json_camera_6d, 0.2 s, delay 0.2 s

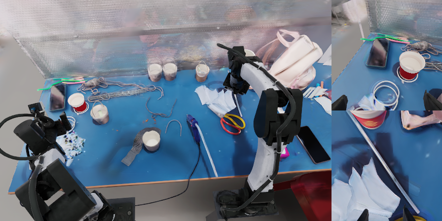R 318 -93 925, 26 25 93, 85 40 -35, 37. L -444 29 791, -30 -54 79, 94 -29 16, 88. Camera 828, -1 -54 -84
{"right": {"position": [0.318, -0.093, 0.925], "rotation": [0.457, -0.883, 0.105, 0.849, 0.399, -0.346], "gripper": 0.037}, "left": {"position": [-0.444, 0.029, 0.791], "rotation": [-0.142, -0.793, -0.592, 0.943, -0.291, 0.163], "gripper": 0.088}}

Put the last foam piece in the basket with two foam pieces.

{"right": {"position": [0.372, -0.058, 0.909], "rotation": [0.396, -0.859, 0.324, 0.913, 0.330, -0.241], "gripper": 0.036}, "left": {"position": [-0.444, 0.029, 0.791], "rotation": [-0.142, -0.794, -0.591, 0.943, -0.291, 0.163], "gripper": 0.087}}
